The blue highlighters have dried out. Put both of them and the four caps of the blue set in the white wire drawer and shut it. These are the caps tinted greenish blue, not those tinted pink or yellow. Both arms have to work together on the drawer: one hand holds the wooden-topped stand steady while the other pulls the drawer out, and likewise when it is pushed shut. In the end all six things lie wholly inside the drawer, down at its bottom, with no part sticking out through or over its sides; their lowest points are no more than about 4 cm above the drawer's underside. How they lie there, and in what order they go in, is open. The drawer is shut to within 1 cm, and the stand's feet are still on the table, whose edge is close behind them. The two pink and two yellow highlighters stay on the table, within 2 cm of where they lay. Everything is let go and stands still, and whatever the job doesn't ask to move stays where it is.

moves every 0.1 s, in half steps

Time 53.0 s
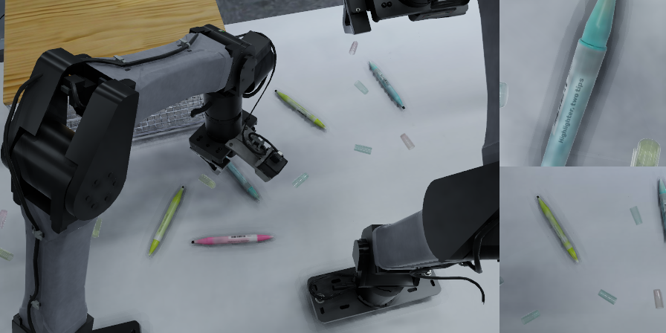C560 R544596365490589544597499522092 L490664350497600495442494419046

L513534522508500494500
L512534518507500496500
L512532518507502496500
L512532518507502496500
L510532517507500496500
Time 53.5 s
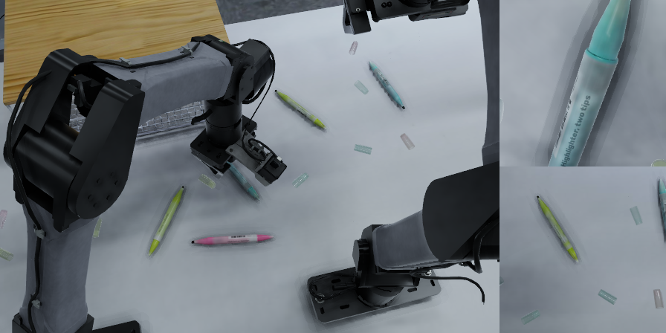C560 R544596365490589544597499522092 L490668350497600496442495419046

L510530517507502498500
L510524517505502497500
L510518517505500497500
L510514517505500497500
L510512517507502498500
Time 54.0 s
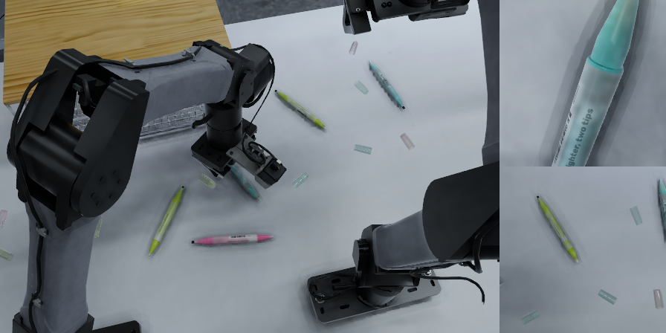C560 R544596365490589544597499522092 L490670350497600496442495419046

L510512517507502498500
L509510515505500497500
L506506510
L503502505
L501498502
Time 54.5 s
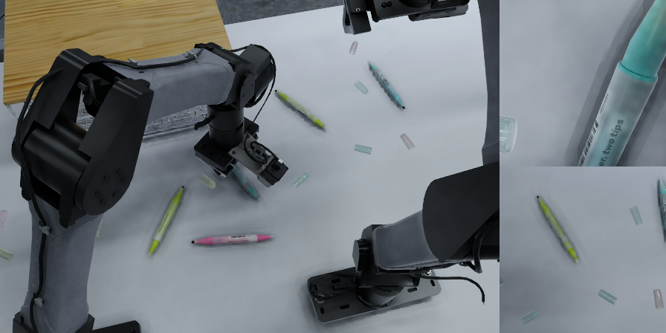C560 R544596365490589544597499522092 L492672352499600498442498419046

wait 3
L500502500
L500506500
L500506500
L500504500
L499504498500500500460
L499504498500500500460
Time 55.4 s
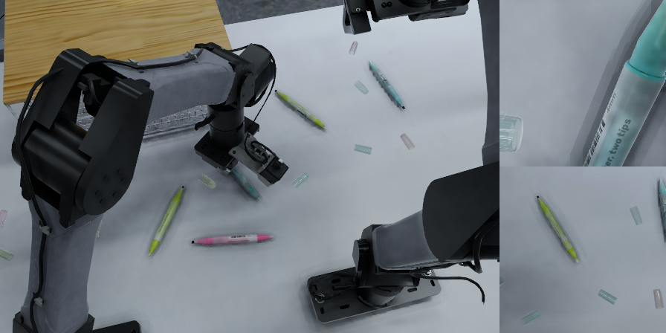C560 R544596365490589544597499522092 L492672352499600499442498419019

L499504498500500500476
L499504498500500502488
L499502498500500500488
L499502498500500500488
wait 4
L483476496508492500490
L467452492518482501490
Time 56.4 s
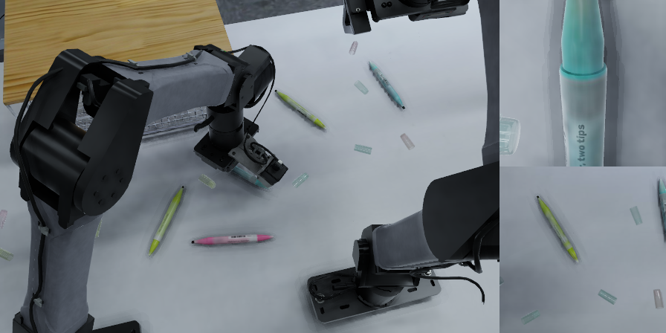C560 R544596365490589544597499522092 L491672352499600500442499418013

L464446489518480501490
L462422494525478498490
L466402510533476494490
L459390508534474494490
L453386513534472494490
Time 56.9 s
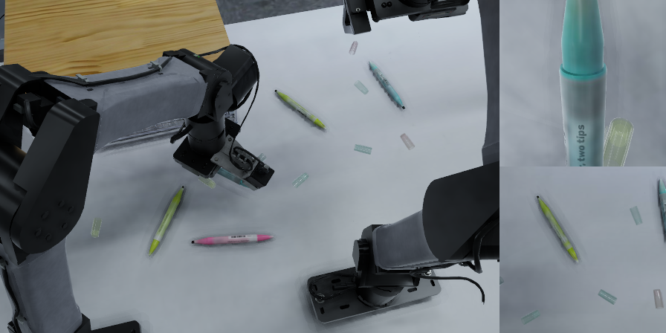C560 R544596365490589544597499522092 L483661348497599511450508414012

L445392515534470494490
L437400511530468495490
R486518497499490496500 L433402510528468497490
R474536496498480491500 L433402512528470497490
R463550493497472487500 L430404509525472498490
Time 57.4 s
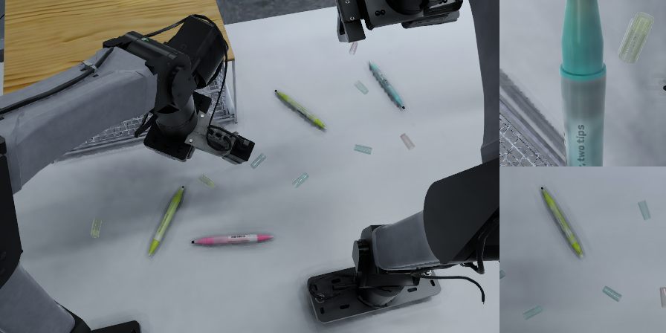C560 R542600364489591540596500527092 L474646351496596528464525410012

R456552493502468484500 L426406508525472498490
R456548495507468481500 L425406512524472496490
R458550495509468482500 L426406514524474496490
R457550499509468482500 L427404520524474494490
R458552502509468482500 L431398526528476495490
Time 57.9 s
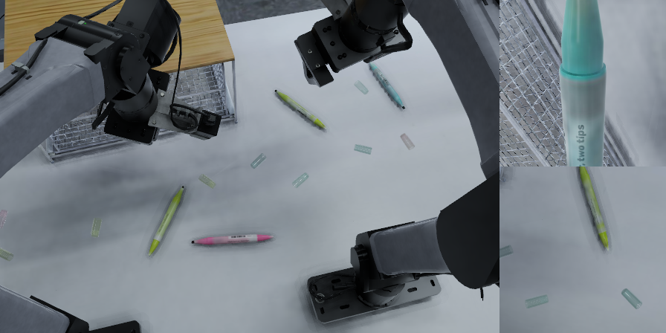C560 R532614361489594533588493547092 L460635353492593537478534409012

R458552502509468482500 L434390533531476493490
R458552502509468482468 L433390537533478494490
R458552502511468482468 L429394537533478494490
R456552501511468482483 L427398537533478494490
R461554500508468484500 L424406540534480494490
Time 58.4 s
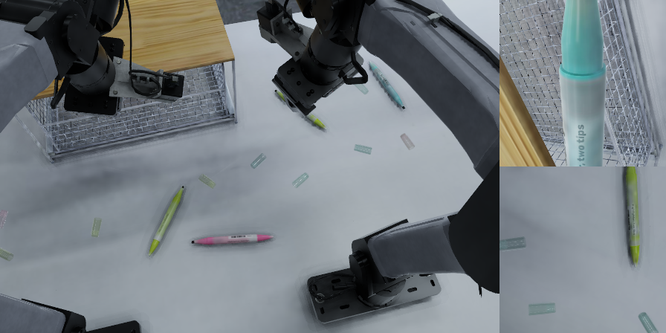C560 R522627358491595531575486565061 L447624359487589544493544410012

R463552501506468485500 L424412547537482493490
R467552502504468484500 L425416553539482491490
R470548503502466484500 L427420566544484489490
R475544502500464484500 L432426573547486487490
R479538503500464485500 L433432578547486485490
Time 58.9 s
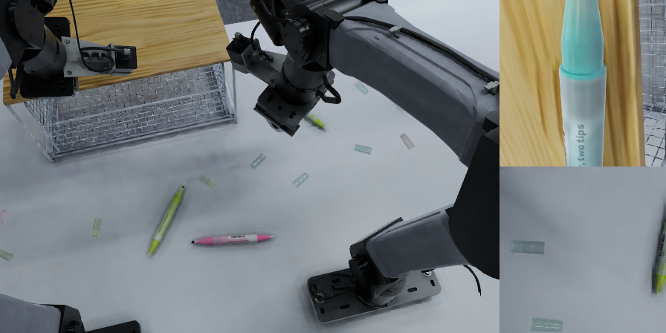C560 R515636357492596528559482579061 L429620366481583552507554416012

R483530502500458485500 L436450581547486487490
R486526498497454487500 L440468582545486487490
R490520498497460489500 L459478570538492489490
R489520495495456488500 L476496562529498491490
R487522493493452488500 L487502559527500492490
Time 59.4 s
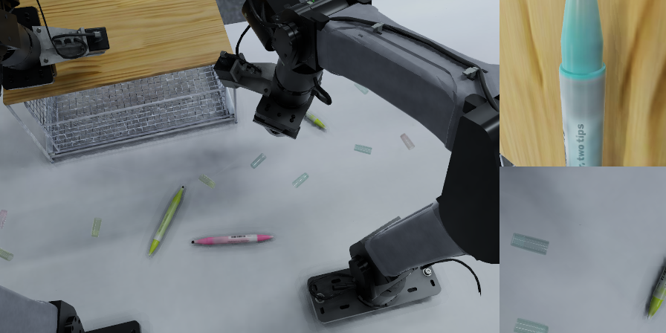C560 R514639358493596525539479590061 L419622375480577560516563424012

R484524492492444490500 L494504548524502494490
R480524491490440491500 L497502536522502495490
R478520490490438491500 L497498526517502496490
R477520492490438491500 L499506518514502495490
R477516492489438493500 L499514510507500496490
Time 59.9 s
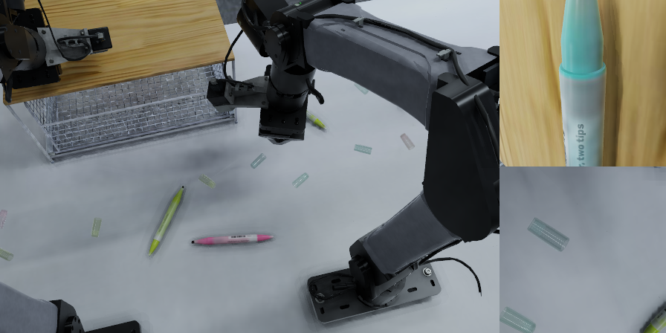C560 R513645358494598517507483598061 L419624380480572567516570430012

R475512494489438493500 L500520506505500495490
R473510493489438493500 L500520500
R474512489489436493500 L501520496498500493490
R476514488487436493500 L500520492495500495490
R479514486487436493500 L500520492495500495490
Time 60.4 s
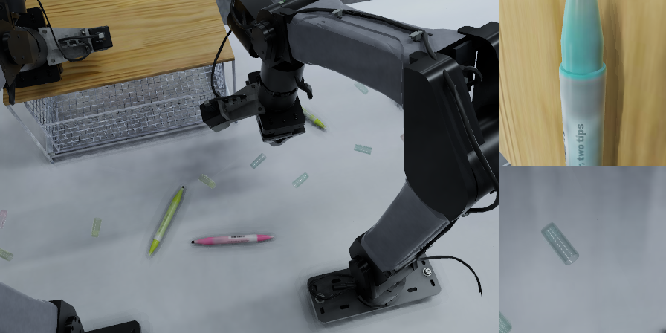C560 R509648359495599512473487596061 L419624381480569570516572433012

R479514486485438492500 L500520492493500494490
R482516481485438492500 L500520492493500494490
R485516480484438490500 L500520492493500494490
R489516477482438489500 L500520492493500494490
R489520477482442489500 L500520492493500494490
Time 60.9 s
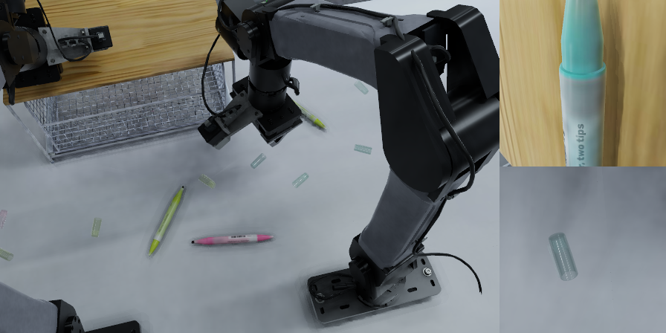C560 R506652360497600507443493582061 L419624381480569570516572433012

R492526475482444489500 L500520492493500494490
R492546473484460492500 L502520492493500494490
R494556476487472493500 L501520490493500494490
R495562480489484495500 L501520490493500494490
R497552479490490498500 L501520490493500494490
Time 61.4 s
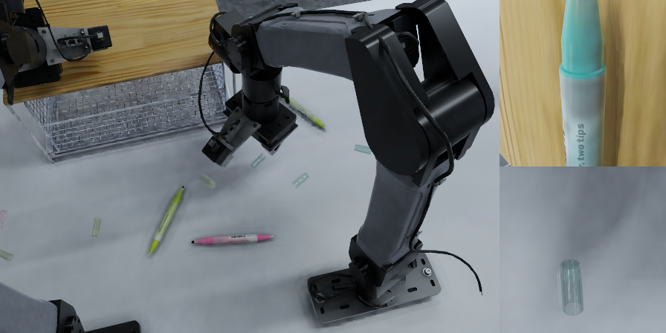C560 R505660358500600502429499571061 L418624381481569570516572433012

R498544483492492498500 L502520490493500496490
R498538483494494499500 L502520490493500496490
R499540481492494498500 L501520490493500496490
R501538480490494498500 L501520490493500496490
R501534480490494498500 L502520490493500496490
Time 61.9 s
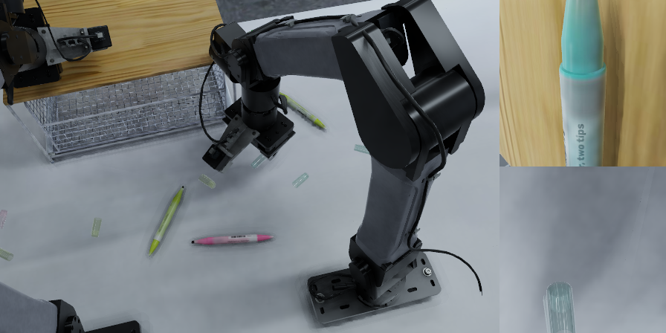C560 R504664359499600504429496570061 L418624381481569570516572433012

R504534476489494495500 L501520490493500496490
R507538471487494495500 L501520490493500496490
R510542468485494492500 L502520490493500496490
R514540462484494492500 L501520490493500496490
R517538457480494491500 L501520490493500496490
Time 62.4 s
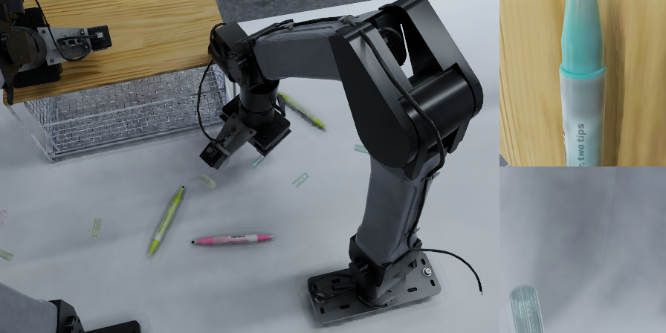C560 R502665362496600509429491570061 L418624381481569570516572433012

R520538454478494488500 L501520490495500497490
R523536452478494488500 L501520490495500497490
R523536452476494488500 L501520490493500496490
R523536450476494488500 L501520490493500496490
R523536450476496488500 L501520488493500496490
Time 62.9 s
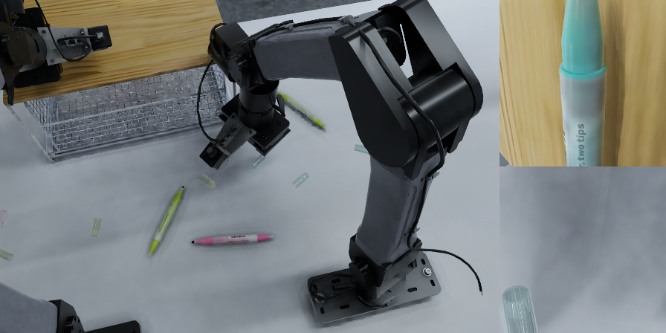C560 R502666363495599509428490569061 L418624382481568570516573433012

R523534450476496488500 L501520488493500496490
R522532454478498488500 L501520488493500496490
R521524460482498489500 L501520488493500496490
R523524460483498487500 L501520488493500496490
R522524462483498487500 L501520488493500496490
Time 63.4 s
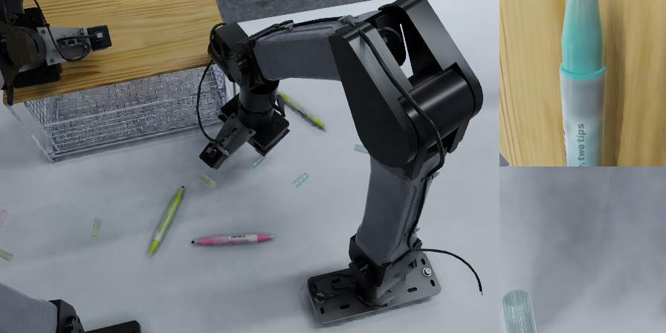C560 R501666362494599509428489568061 L418624382481568571516573434012

R522522462483498487500 L503520488492500498490
R526526455481498485500 L503520488492498498490
R529530450477498484500 L501520488492498498490
R533532444476498481500 L501520488492498498490
R536536441474498481500 L501520488492498498490
R539538436472498480500 L501520488492498498490
R542540432471498478500 L501520488492498498490
R544544426469498478500 L501520488492498498490
R545544427467498475500 L501520488492498498490
R545544427467498475500 L501520488492498498490
R545544427467498475500 L501520488492498498490
R545544427467498475460 L501520488492498498490
R545544427467498475460 L501520488492500498490
R551540422467498475460 L501520488492498498490
R548538424467498475478 L501520488492498498490
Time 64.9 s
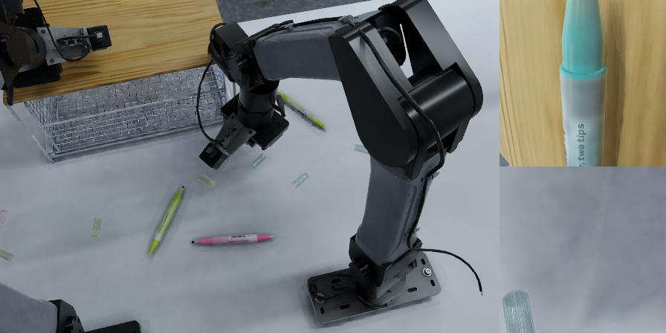C560 R501666362494599509428489568004 L418624382481568571516573434012

R548538426467498475492 L501520488492498498490
R554534419465498475500 L501520488492498498490
R553532421467498475500 L501520488492498498490
R553532423467498475500 L501520488492498498490
R553532423467498475500 L501520488492498498490
R553532423467498475500 L501520488492498498490
R553532423467498475500 L501520488492498498490
R553532423467498475500 L501520488492498498490
R553532423467498475500 L501520488492498498490
R553532423467498475500 L501520488492498498490
R553532423467498475500 L501520488492498498490
R553532423467498475500 L501520488492498498490
R554504425467500477500 L501520488492498498490
R553476429467502477500 L501520488492498498490
R559462432468516479500 L501520488492498498490
R560448443471532484500 L501520488492498498490
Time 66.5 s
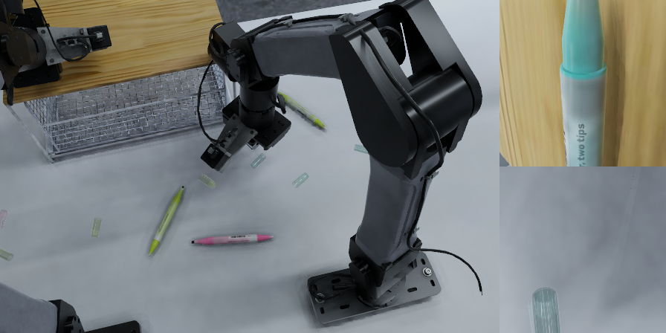C560 R503664359497600503428496569000 L418624382481568571516573434012

R558440457477544492540 L501520488492498498490
R560434468480554497540 L501520488492498498490
R559424480485560500540 L501520488492498498490
R557414496493564504521 L501520488492500498490
R543406517504564509514 L501520488492498498490
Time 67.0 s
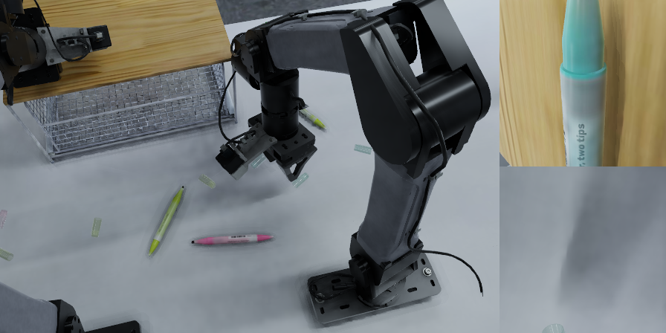C560 R516662346508597475449525582058 L418624382481568571516573434012

R504388567529562522500 L501520488492498498490
R489380590545562526500 L501520488492498498490
R476388601553548528500 L501520488492498498490
R470400600557532527500 L501520488492498498490
R475396599557536527500 L501520488492498498490
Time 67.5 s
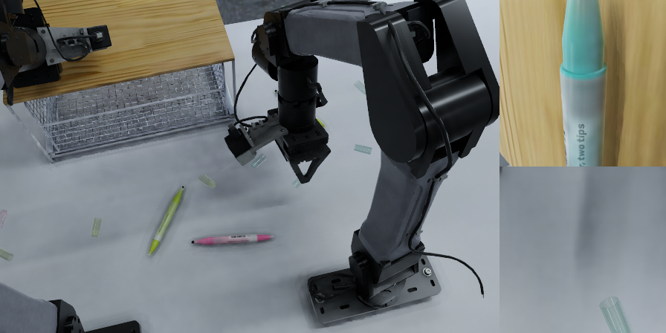C560 R521657343505594466471534590060 L418624382481568571516573434012

R474400601557532527500 L501520488492498498490
R473404605561526528500 L501520488492498498490
R477398606561534526500 L501520488492498498490
R482392605561544526500 L501520488492498498490
R482394605561540526500 L501520488492498498490
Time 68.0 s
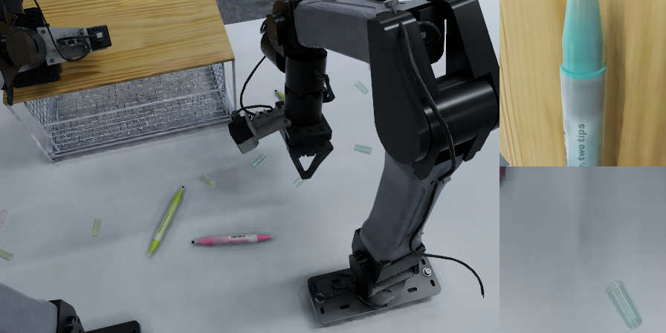C560 R522653344501594466485534593060 L418624382481568571516573434012

R478402602561530526500 L501520488492500498490
R477404599560534526500 L501520488492498498490
R479404600560546526500 L501520488492498498490
R480404602562542524500 L501520488492500498490
R478408602562532522500 L501520488492498498490
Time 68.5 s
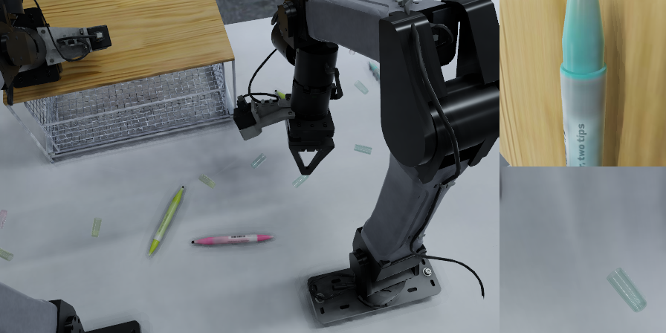C560 R523651345496594466500534594060 L418624382481568571516573434012

R476410601562520522500 L501520488492498498490
R476414601562516522500 L501520488492498498490
R477416599564514523500 L501520488492498498490
R477418599562514522500 L501520488492498498490
R476422593561512522500 L501520488492498498490
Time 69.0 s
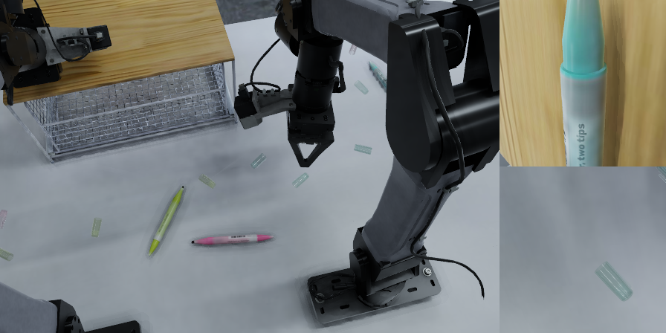C560 R522647348493596472505528596060 L418624382481568571516573434012

R477434581553508520500 L501520488492500498490
R482452563544504515500 L501520488492498498490
R486468546532500510500 L501520488492498498490
R489482534523500508500 L501520488492498498490
R492490525515500506500 L501520488492498498490
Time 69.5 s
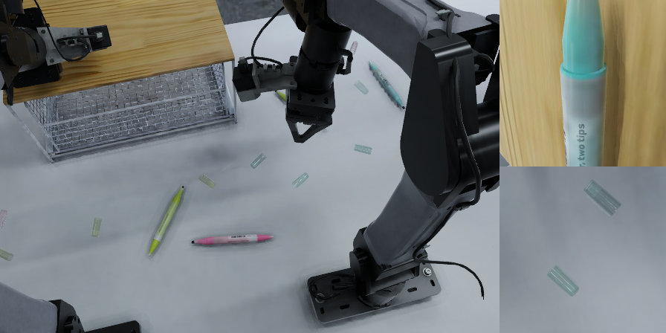C560 R520641355486598490506511599060 L418624382481568571516573434012

R494496517510500502500 L501520488492498498490
R498496510 L501520488492498498490
R499498504 L501520488492500498490
L501520488492498498490
L501520488492498498490
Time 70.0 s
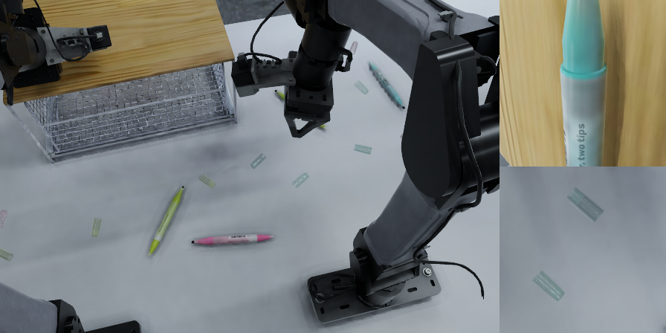C560 R520640357485599493506508600060 L418624382481568571516573434012

L501520488492498498490
L501520488492498498490
L501520488492498498490
L501520488492498498490
R496504499501484496500 L501520488492498498490
R492508500505470495500 L501520488492498498490
R487514501508458494500 L501520488492498498490
R481520501508450492500 L501520488492498498490
R479526503509446490500 L501520488492498498490
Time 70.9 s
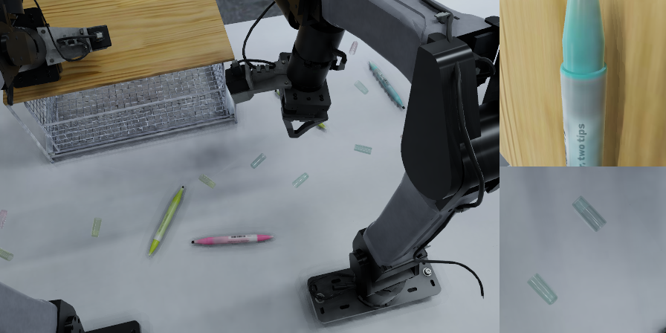C560 R517640357485599495492504600060 L418624382481568571516573434012

R481532501507444487500 L501520488492498498490
R481540501506444485500 L501520488492498498490
R482546499504444484500 L501520488492498498490
R482550499504444483500 L501520488492498498490
R483550496504444483500 L501520488492500498490
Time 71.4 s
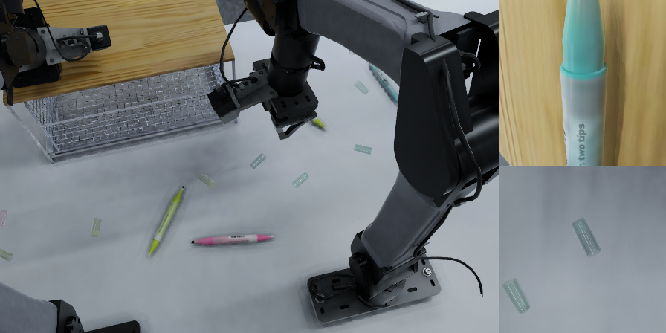C560 R511643358489599498462498593060 L418624382481568571516573434012

R485550494503444482500 L501520488492498498490
R487548493501446482500 L503520488492500498490
R495546495500456484500 L501520488492498498490
R498542493500464484500 L501520488492498498490
R500540494498470483500 L501520488492498498490
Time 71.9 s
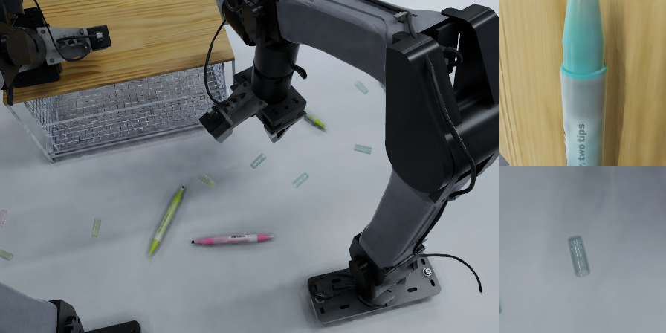C560 R506645357493600500441496581060 L418624382481568571516573434012

R498542491496470483500 L501520488492500498490
R498542491496470483500 L501520488492498498490
R498538491498472485500 L501520488492498498490
R501534494497478487500 L501520488492498498490
R506532493497484487500 L501520488492498498490
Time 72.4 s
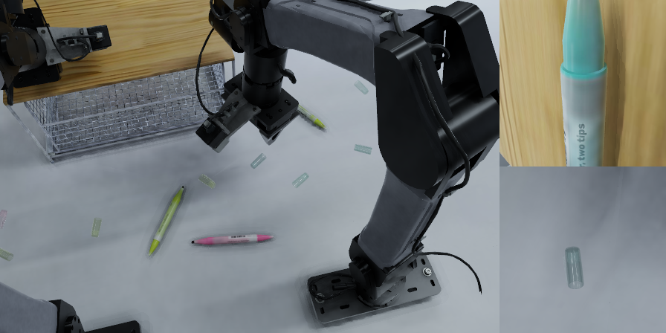C560 R504647357495600500432496573060 L418624382481568571516573434012

R510532494495488486500 L501520488492498498490
R512530493495490486500 L501520488492498498490
R512530493495490486500 L501520488492498498490
R510530492495490488500 L501520488492498498490
R510526492495492488500 L501520488492498498490
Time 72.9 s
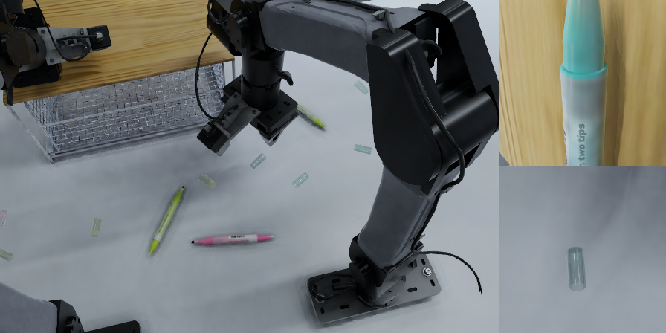C560 R504650357498600499430499571060 L418624382481568571516573434012

R508518492496496493500 L501520488492498498490
R505508495 L501520488492498498490
R503502497 L501520488492498498490
L501520488492498498490
L501520488492498498490
L501520488492500498490
R497522497500498500500 L501520488492498498490
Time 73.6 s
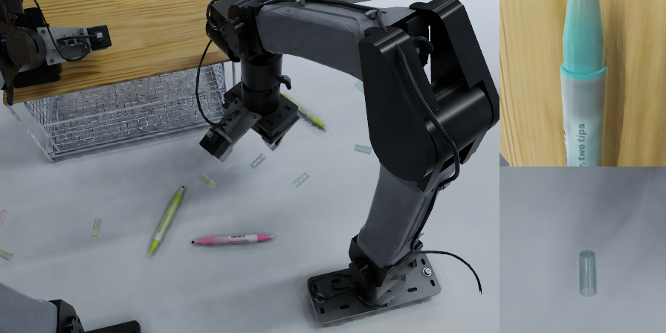C560 R505651356501600498429502570060 L418624382481568571516573434012

R495546495 L501520488492498498490
R493562494 L501520488492498498490
R492560500 L501520488492498498490
R490548508503498503500 L501520488492498498490
R489532512505500503500 L501520488492498498490
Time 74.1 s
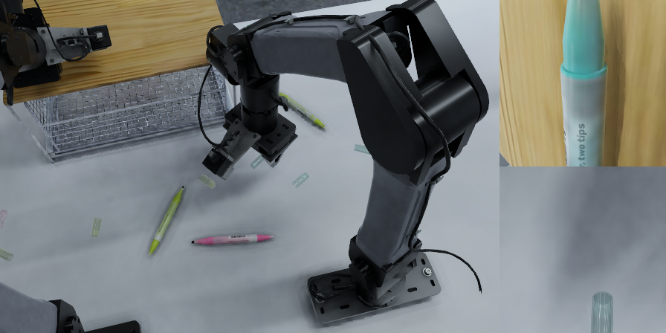C560 R505662354502600496428504569060 L418624382481568571516573434012

R491526510505500503500 L501520488492498498490
R492524508 L501520488492500498490
R495524505 L501520488492498498490
R497522505 L501520488492498498490
R497520505 L501520488492498498490
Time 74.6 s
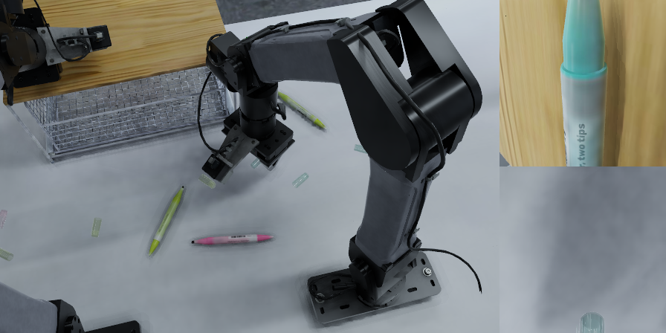C560 R504666354501600498427502569060 L418624382481568571516573434012

R497522503 L501520488492498498490
R500526502 L501520488490498498490
R502522500 L501520488490498498490
R500514502 L501518488492498498490
R499504506 L501518490492498498490
